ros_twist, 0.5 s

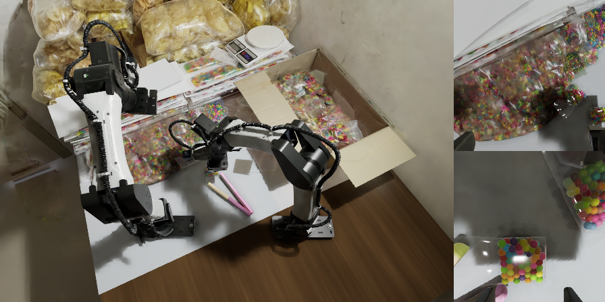R 215 71 53, 4 20 -98, 99 11 7, 53. L 274 276 306, 46 0 -89, -1 -100 -1, 94. Camera -198 8 896, 48 2 -88, 1 -100 -1

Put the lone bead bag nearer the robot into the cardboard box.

right_twist: {linear: {x: -0.002, y: 0.019, z: -0.045}, angular: {x: -0.11, y: 0.09, z: 0.04}}
right_gripper: {position: 0.052}
left_twist: {linear: {x: 0.000, y: 0.000, z: 0.000}, angular: {x: 0.00, y: 0.00, z: 0.00}}
left_gripper: {position: 0.094}
